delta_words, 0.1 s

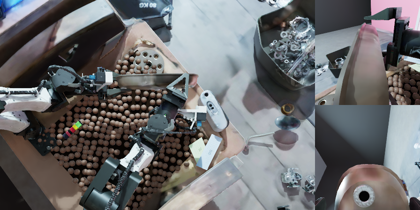R 79 939 279, 47 -1 88, -3 100 3, 93. L -97 948 273, 100 6 6, 6 6 -100, 34. Camera 1123, 0 98 21, 100 0 0

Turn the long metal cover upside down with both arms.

R left 5 up 4 near 2 tipaway 3 ccw 1 tipright 2 open 1 L left 4 up 12 near 6 tipaway 2 cw 1 tipright 2 close 19
